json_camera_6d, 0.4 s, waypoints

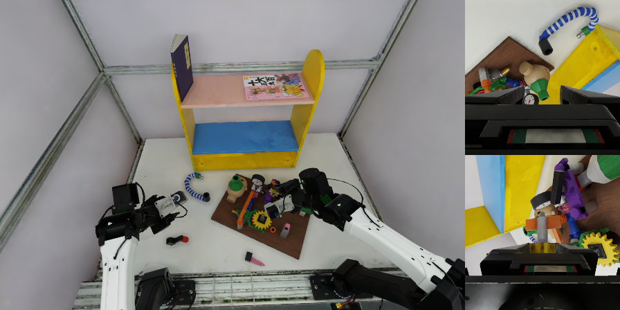R 159 133 768, -55 -2 83, 30 92 23, 35. L -199 181 715, 41 2 91, -50 -83 24, 38. Camera 877, -2 -65 -76
{"right": {"position": [0.159, 0.133, 0.768], "rotation": [0.776, -0.380, 0.504, 0.305, 0.925, 0.228], "gripper": 0.035}, "left": {"position": [-0.199, 0.181, 0.715], "rotation": [-0.765, 0.552, 0.331, -0.496, -0.833, 0.244], "gripper": 0.038}}

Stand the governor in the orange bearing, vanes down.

{"right": {"position": [0.078, 0.211, 0.767], "rotation": [0.363, -0.643, 0.674, 0.680, 0.678, 0.280], "gripper": 0.024}, "left": {"position": [-0.119, 0.177, 0.731], "rotation": [-0.690, -0.068, 0.721, 0.056, -0.998, -0.040], "gripper": 0.037}}
